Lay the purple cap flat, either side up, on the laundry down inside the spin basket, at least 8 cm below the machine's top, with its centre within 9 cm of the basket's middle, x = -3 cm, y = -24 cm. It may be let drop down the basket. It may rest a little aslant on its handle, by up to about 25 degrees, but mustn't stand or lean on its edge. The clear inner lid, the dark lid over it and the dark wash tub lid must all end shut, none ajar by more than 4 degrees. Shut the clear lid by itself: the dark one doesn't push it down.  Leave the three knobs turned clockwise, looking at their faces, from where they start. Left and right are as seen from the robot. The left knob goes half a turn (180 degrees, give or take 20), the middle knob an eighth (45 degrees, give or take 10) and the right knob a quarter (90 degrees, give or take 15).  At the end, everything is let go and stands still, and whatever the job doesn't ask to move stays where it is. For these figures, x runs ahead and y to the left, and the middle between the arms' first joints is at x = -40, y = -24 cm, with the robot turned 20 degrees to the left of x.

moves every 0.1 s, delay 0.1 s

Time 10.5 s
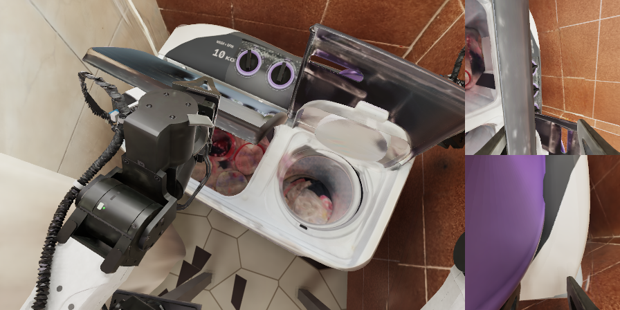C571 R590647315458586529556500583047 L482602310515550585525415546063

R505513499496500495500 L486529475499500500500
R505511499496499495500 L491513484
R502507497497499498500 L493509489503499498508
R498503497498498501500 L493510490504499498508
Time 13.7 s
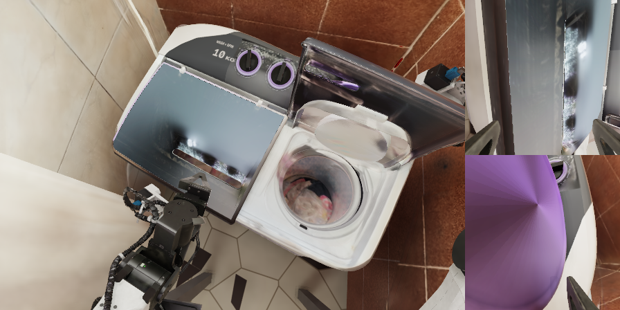C571 R581637314439574530549505587047 L468661283511566574534427560093

R502503500 L490506488496498503500
R501502501 L492508490496498503500
R501502502 L493509492495498503500
R501502502 L494509494495498503500
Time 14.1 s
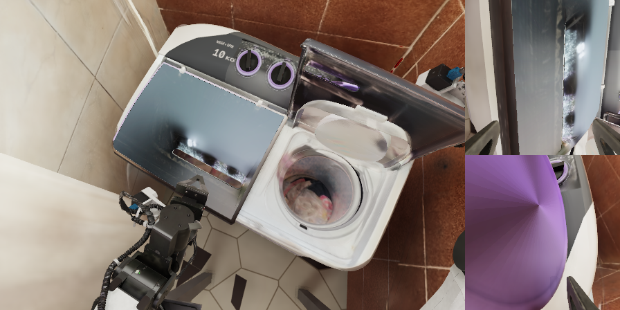C571 R581636313439574530549506587047 L467661281511566574534427560093

R501502502 L494508495496498503500
R501502502 L495506496497498502500
R501502502 L495506497497498502500
R501502501 L495505498498498502500
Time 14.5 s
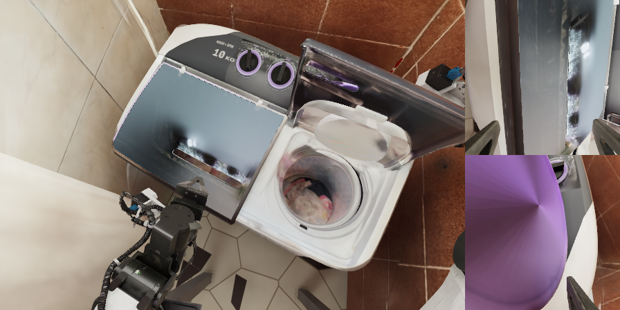C571 R581636313439574530549505587047 L467661280510568573534429561093

R501503501 L496504498
R501503501 L497503499
R501503501 L497502500
R501503501 L497502500
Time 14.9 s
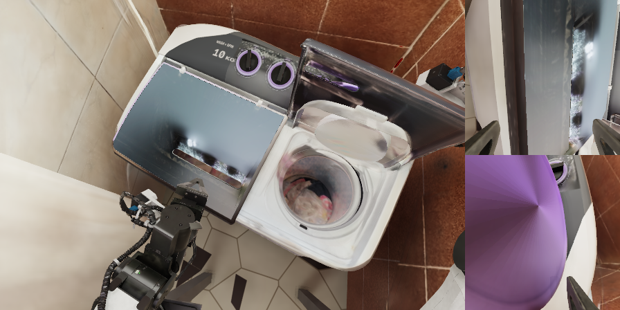C571 R581636314439574530549505587047 L466662279509569572535430562093

R501503501 L498501500
R501503501 L498501500
R501503501
R501503501
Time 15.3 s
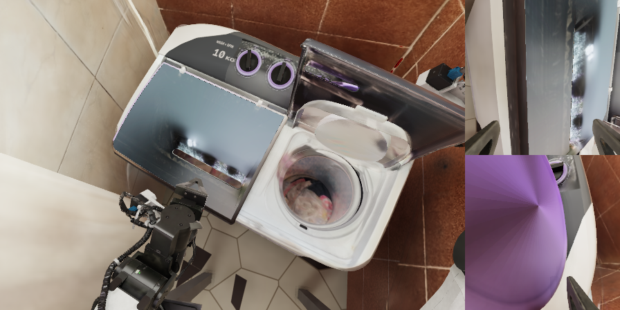C571 R581636314439574530549505587047 L466662279508569572535430563093

R501503501
R501503501
R501502501
R501503501
R500503501
R500504500
R500504500
R500504500
R500504500
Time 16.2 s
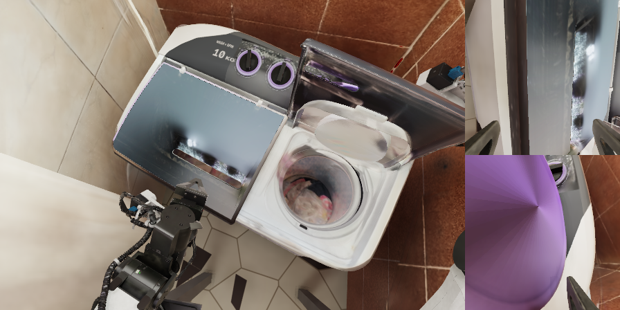C571 R581636314439574530549505587047 L466662279508569572535430563093

R500503500
R500502500
R500502499
R500502499500500500480
R500502499500500500480
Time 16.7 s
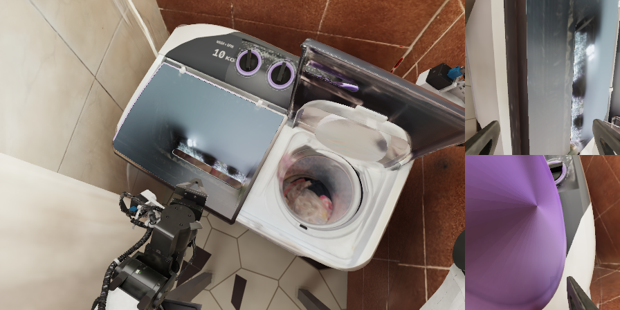C571 R581636314439574530549505587042 L466662279508569572535430563093

R500500499500500500489
R500497500
R500496500
R500496500
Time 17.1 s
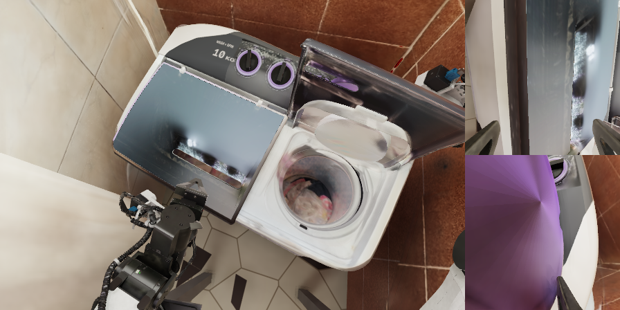C571 R581638314439574530549506587027 L466662279508569572535430563093

R500496500501500499473
R500496500501500499473
R500496500501500499490
R500496500
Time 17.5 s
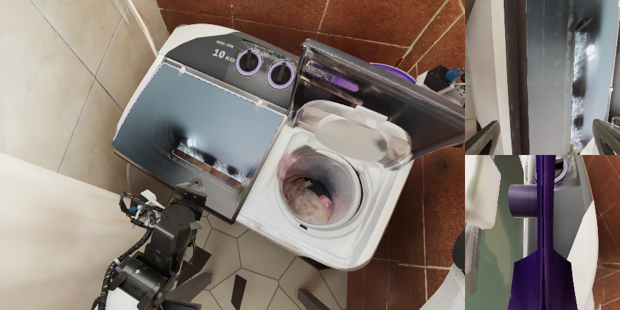C571 R581638314439574530549506587004 L466662279508569572535430563093

R500496500
R500497500
R500497500
R500497500
R500497500
R500497500
R500497500
R500497500
R500497500
R500497500
R500497500
R499498500
